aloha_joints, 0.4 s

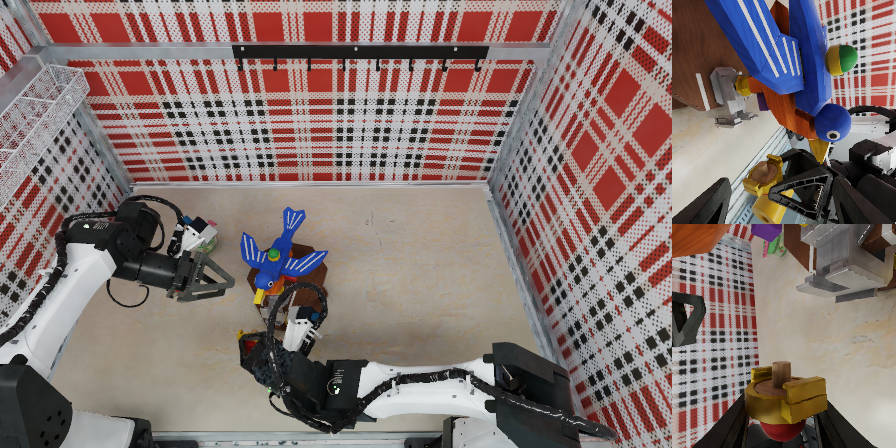R joints 78 83 48 4 26 90, 160 87 175, 60 66 -46, -10 -50 -86, 45. L joints -5 82 75 -75 61 6, 243 139 251, -1 -88 -48, -25 -46 85, 68. Camera -124 -61 876, 64 -1 -77, -1 -100 1
[-0.081, 1.440, 1.305, -1.312, 1.059, 0.105, 0.75, 1.365, 1.444, 0.842, 0.066, 0.461, 1.569, 0.50]

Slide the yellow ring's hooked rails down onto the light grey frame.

[-0.058, 1.540, 1.305, -1.397, 0.995, -0.006, 0.75, 1.299, 1.452, 0.835, 0.102, 0.495, 1.604, 0.00]
